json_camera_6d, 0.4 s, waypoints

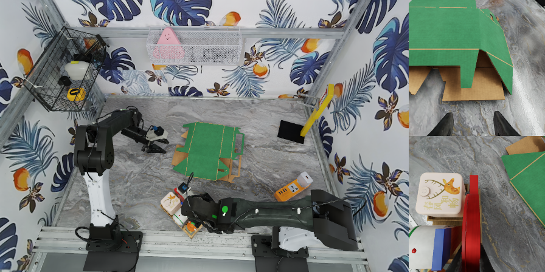R -46 253 792, -44 8 89, 68 -62 39, 15. L -177 50 970, 81 44 39, -17 81 -56, 46. Camera 903, -1 -56 -83
{"right": {"position": [-0.046, 0.253, 0.792], "rotation": [-0.587, -0.778, -0.224, 0.679, -0.623, 0.389], "gripper": 0.015}, "left": {"position": [-0.177, 0.050, 0.970], "rotation": [0.561, -0.392, -0.729, -0.165, 0.810, -0.562], "gripper": 0.046}}

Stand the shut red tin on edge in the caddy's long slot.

{"right": {"position": [-0.044, 0.254, 0.794], "rotation": [-0.592, -0.775, -0.220, 0.678, -0.627, 0.385], "gripper": 0.002}, "left": {"position": [-0.177, 0.049, 0.970], "rotation": [0.561, -0.391, -0.729, -0.165, 0.810, -0.562], "gripper": 0.047}}
